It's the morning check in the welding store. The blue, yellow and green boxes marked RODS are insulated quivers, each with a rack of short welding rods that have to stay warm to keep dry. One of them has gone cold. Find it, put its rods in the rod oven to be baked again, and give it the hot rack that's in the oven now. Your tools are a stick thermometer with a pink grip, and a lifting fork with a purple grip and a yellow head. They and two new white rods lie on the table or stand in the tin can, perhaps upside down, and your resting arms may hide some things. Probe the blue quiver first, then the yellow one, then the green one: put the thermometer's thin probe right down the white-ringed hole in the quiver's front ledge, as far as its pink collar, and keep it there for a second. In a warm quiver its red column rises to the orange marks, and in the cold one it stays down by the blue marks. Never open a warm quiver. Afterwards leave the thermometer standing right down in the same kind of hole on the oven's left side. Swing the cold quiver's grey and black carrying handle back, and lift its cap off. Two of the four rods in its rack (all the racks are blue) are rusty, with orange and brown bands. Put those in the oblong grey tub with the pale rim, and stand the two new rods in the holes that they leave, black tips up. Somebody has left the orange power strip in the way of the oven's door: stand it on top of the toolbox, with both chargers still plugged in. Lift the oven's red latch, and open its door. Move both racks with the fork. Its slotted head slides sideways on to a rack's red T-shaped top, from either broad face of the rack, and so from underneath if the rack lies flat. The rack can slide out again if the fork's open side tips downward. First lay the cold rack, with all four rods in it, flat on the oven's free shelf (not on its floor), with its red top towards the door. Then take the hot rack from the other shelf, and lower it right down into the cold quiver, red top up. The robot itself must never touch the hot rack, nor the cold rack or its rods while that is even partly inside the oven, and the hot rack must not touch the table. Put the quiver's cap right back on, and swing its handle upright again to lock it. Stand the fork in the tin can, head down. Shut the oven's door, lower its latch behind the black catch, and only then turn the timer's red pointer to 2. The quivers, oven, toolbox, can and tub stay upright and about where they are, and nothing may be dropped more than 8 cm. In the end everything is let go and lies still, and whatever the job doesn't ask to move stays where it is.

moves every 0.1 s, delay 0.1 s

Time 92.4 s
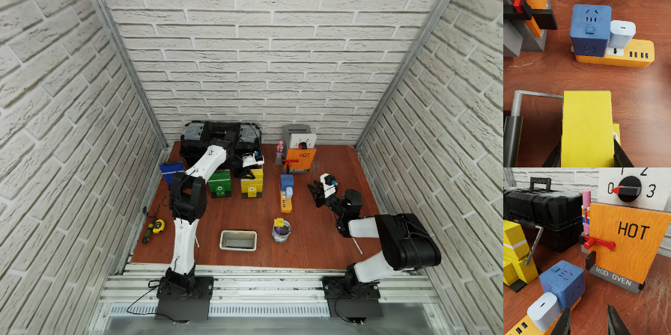C552 R568686375447515584584498554029 L504688389564577503505500400034

L499476500
L499466500
L499465498
L498470495496500501490
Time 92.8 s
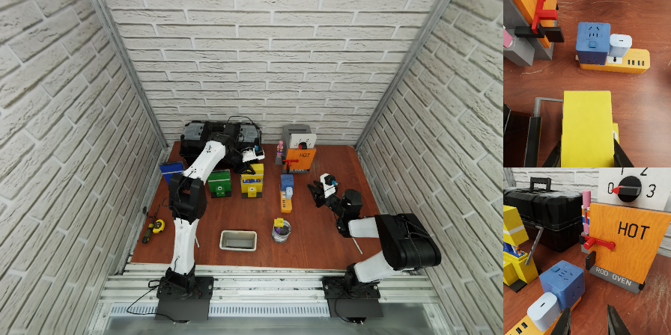C552 R568686375447515584584498554029 L504678391565576506505503400034

L498474494495500502490
L498490494493500502490
L497504493492500502490
L497515493492500502490
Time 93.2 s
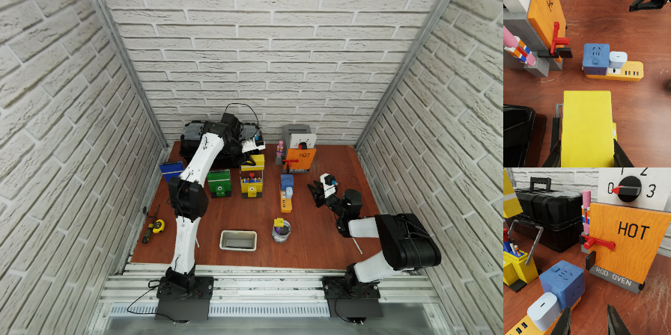C552 R568686375447515584584498554029 L504665391565575507505506400034

L499517496493500502490
L500514499496500501490
L500513500496500501490
L500511500
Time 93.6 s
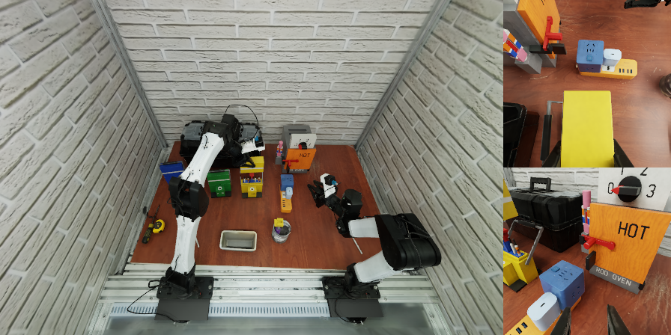C552 R568686375447515584584498554029 L504667389564576504505502400034

L500509500
L500504500
hold
hold
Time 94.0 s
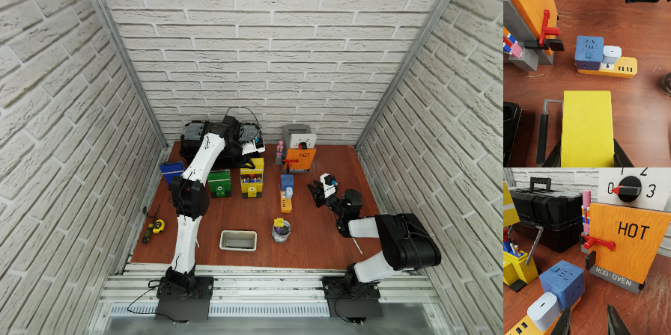C552 R568686375447515584584498554029 L504669389564577502505499400034

hold
L500504485
L500507470
L501503463
L502497464504499499490
L505505467504499499490
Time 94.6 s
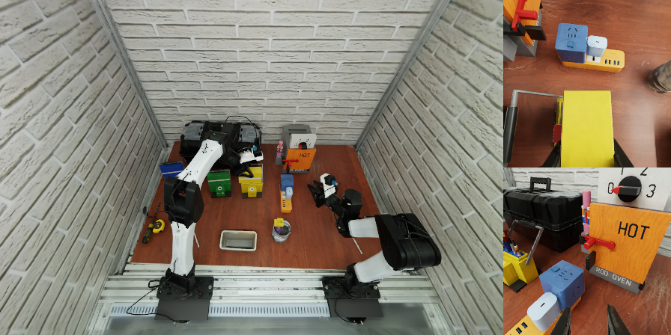C552 R568686375447515584584498554029 L502675380563577498504493400034

L505506475506499498490
L505505478509499498490
L506504480510499497490
L506504481510499497490
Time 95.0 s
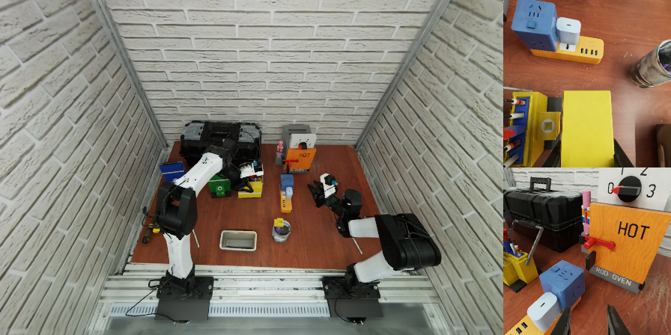C552 R568686375447515584584498554029 L502684367562578494504489401034

L507508483509499497490
L506511484509499497490
L506511486509499497490
L506514487509499497490
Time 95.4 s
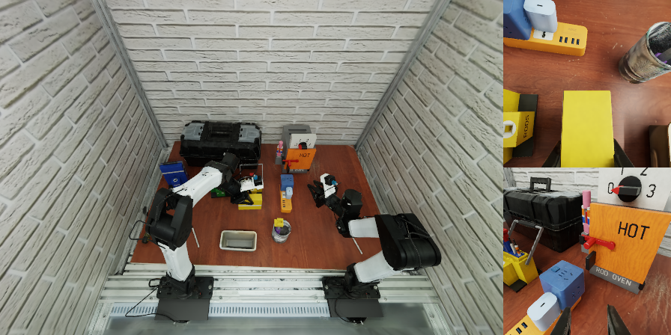C552 R568686375447515584584498554029 L502693357562578493504489401034

L507516491510498496490
L507516493509498496490
L508516500509498496490
L509514507510499496490
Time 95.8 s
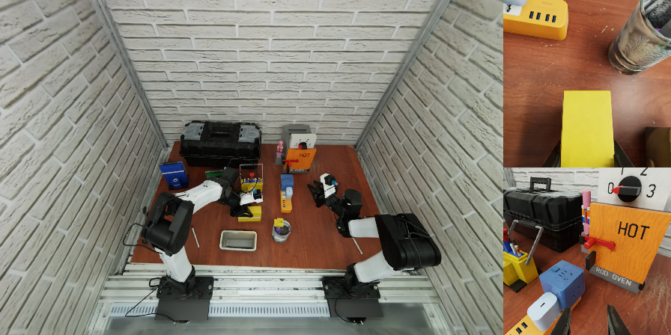C552 R568686375447515584584498554029 L502705348562578493504488401034

L509510512510499496490
L508509512508499497490
L507505511507499498490
L505502508505499499490
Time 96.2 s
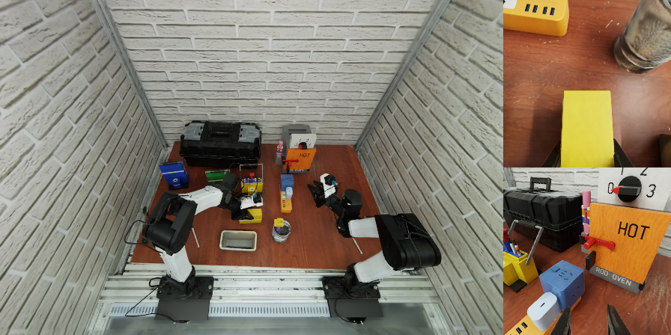C552 R568686375447515584584498554029 L503708350564577497504493400034

L503502505504499500490
L503502504503500500490
L503502504
L502502503
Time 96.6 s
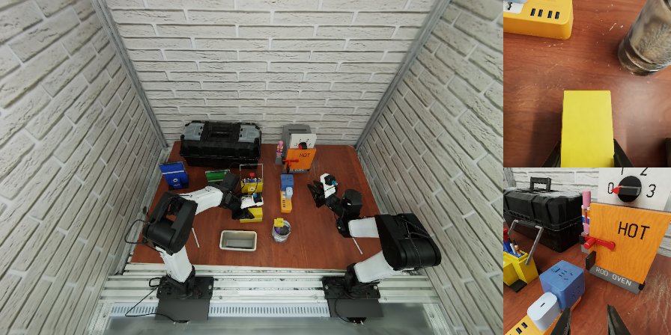C552 R568686375447515584584498554029 L503708351565576499505494400034

L502502503502500501526
L501502502502499501526
L500502501501499501524
hold
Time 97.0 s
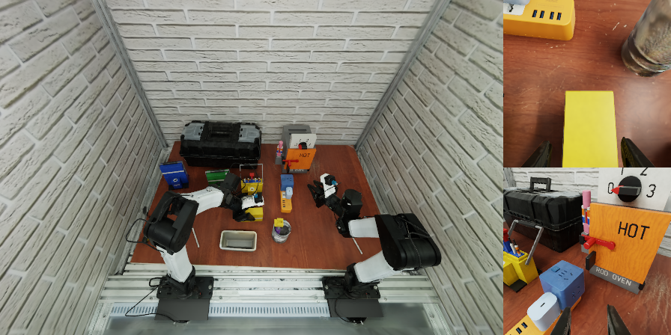C552 R568686375447515584584498554029 L504709351564576500504497400058

L500497501
L500497500
L500497500
L492486500
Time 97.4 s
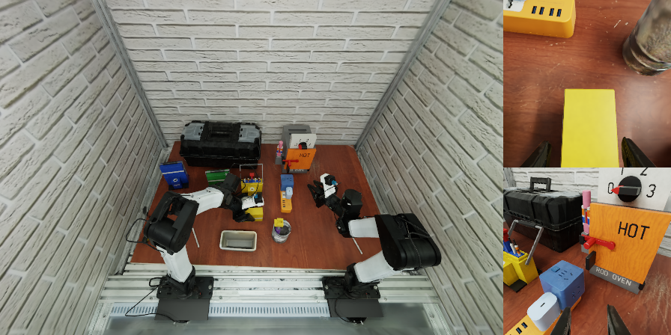C552 R568686375447515584584498554029 L504710351564577501505497400059

L484476500
L478466499
L475456501
L484464500502503498500
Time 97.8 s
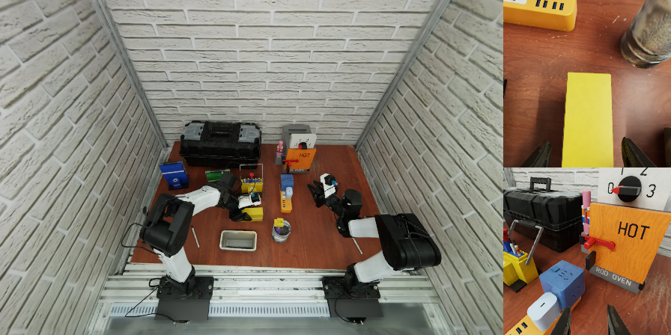C552 R568686375447515584584498554029 L498704352563578502508496400059

L493477495501504498500
L499488492499504498500
L501491493499503498500
L502490496500503497500
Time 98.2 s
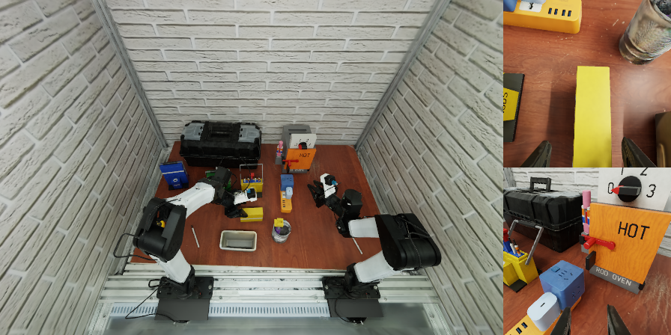C552 R568686375447515584584498554029 L496701352562578501507496400059

L502490497500503497500
L502490499501502497500
L502491501502501497500
L501493502
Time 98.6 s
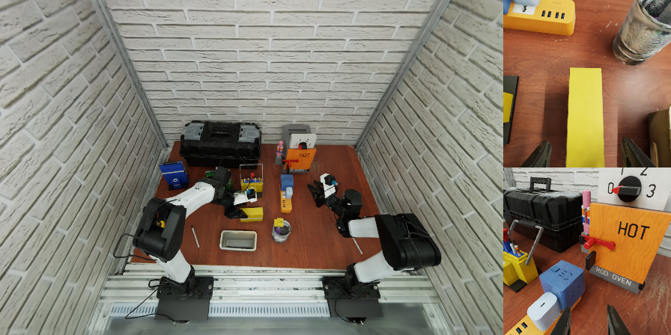C552 R568686375447515584584498554029 L496700350563577499504495400059

L500496502
L499499502
hold
hold
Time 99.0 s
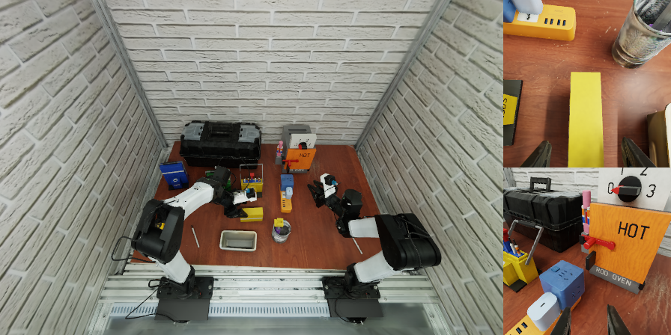C552 R568686375447515584584498554029 L496698351565576500504496400059

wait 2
R485501503497496498500
R470503506495492495500
R458503509493489493500
R453504510493488492500
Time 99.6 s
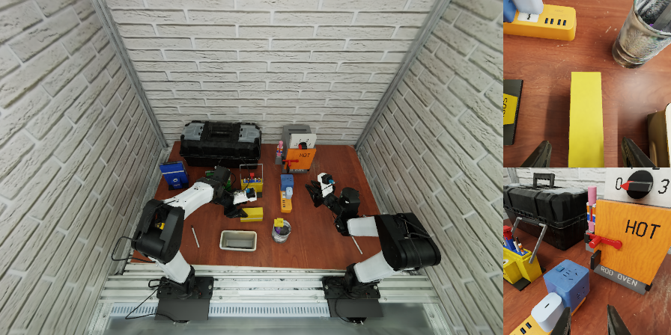C552 R563686376444518581582498557029 L496698351565576500504496400059

R455510509491489491500
R456515508489489491500
R456516507489488490495
R456514507489488490495
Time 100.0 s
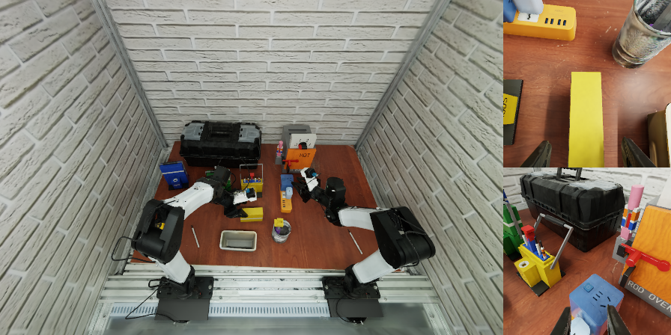C552 R548686380435527571573496568029 L496698351565576500504496400059

R456514506490488490500
R455514505490488490500
R457515504490488490500
R461514503490489491500
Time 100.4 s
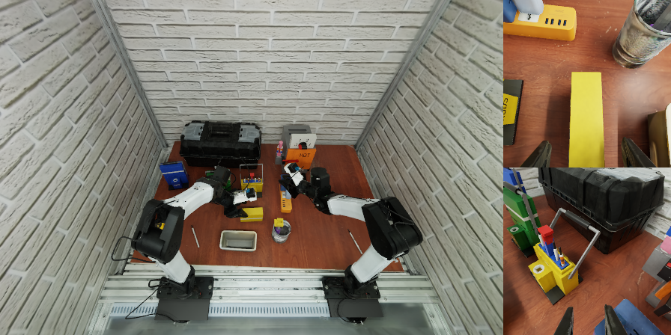C552 R534688383429537560563496577025 L496698351565576500504497400059

R470512502492491492500
R476513501493493494500
R480513501495494495500
R481511501496495496500
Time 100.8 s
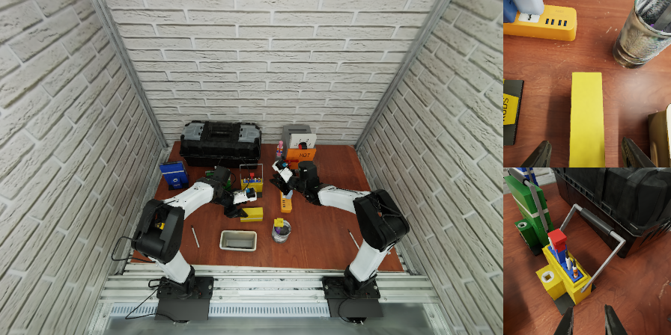C552 R525690385427545552557497582025 L496698351565576500504497400059

R482508501497496497500
R484504501498497498500
R486503502499497498500
R487503502499497499500
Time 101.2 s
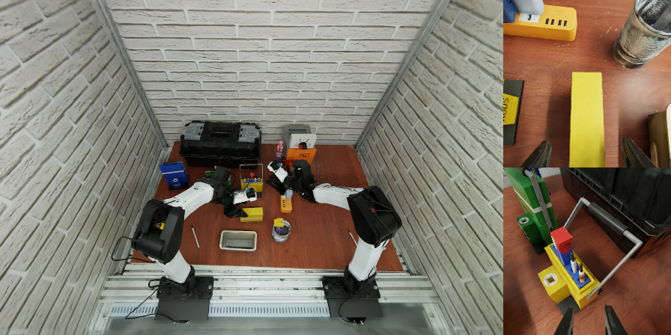C552 R521693385427549548554499584025 L496698351565576500504497400059

R487503503499497499500
R487503502499497499500
R488501501
R491500500
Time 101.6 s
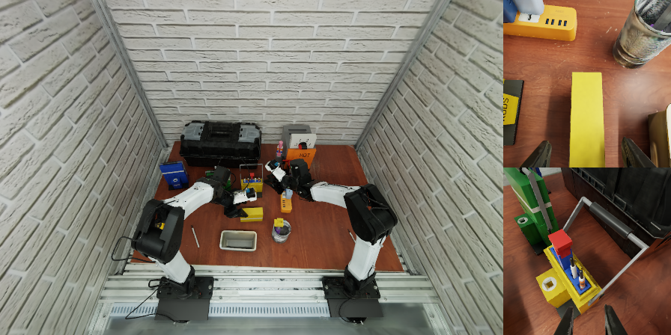C552 R519694387427550547553499585025 L496698351565576500504497400059

R492500499
R493500499
R493500499
R493500499
R494500499
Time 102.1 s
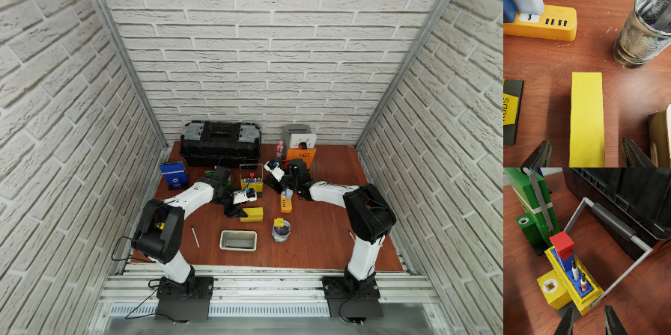C552 R518694387427550546553499585025 L496698351565576500504497400059

R497500500
hold
hold
hold
